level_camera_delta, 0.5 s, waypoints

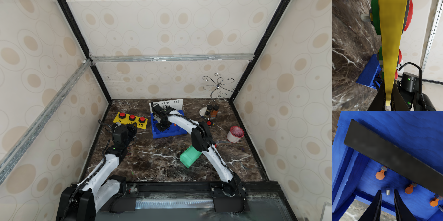R -35 830 528, -14 98 17, 78 0 63, 24. L -202 686 467, 17 34 93, 27 -92 28, 8. Camera 883, -1 76 65, 100 1 0

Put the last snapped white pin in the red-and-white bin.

R502504501500500500499 L500500500500500500492
